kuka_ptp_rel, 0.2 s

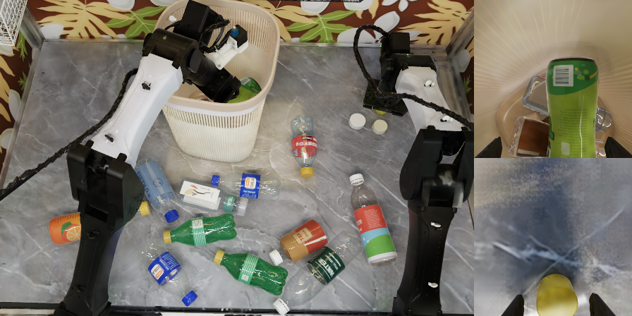R joints -1 144 125 -57 10 14, 541 -347 20, 22 -19 -96, -32 -94 11, 49. L joints -23 136 139 -65 13 21, 511 58 157, 34 -36 -87, -72 -69 1, 83. Camera -20 20 912, 42 0 -91, 2 -100 1

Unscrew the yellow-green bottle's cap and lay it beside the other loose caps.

R: PTP_REL {A1 -0.07, A2 -0.35, A3 3.27, A4 -3.53, A5 0.06, A6 -0.33}
R: GRIP(49.5)
L: PTP_REL {A1 -0.05, A2 -2.88, A3 2.86, A4 -0.50, A5 -0.79, A6 -6.25}
L: GRIP(83.6)
